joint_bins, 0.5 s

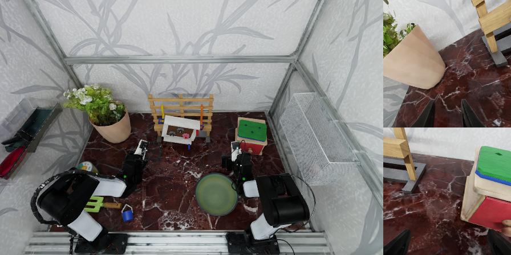R joints 8 92 20 46 4 -5, 383 -269 79, 91 4 -41, 9 -99 10, 92. L joints -28 96 27 48 -41 21, 386 219 113, 93 24 -27, 5 -83 -56, 31. Camera -111 -71 898, 63 1 -78, 0 -100 -1

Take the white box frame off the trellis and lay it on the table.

128 128 128 128 128 128 255 97 151 154 149 106 212 83
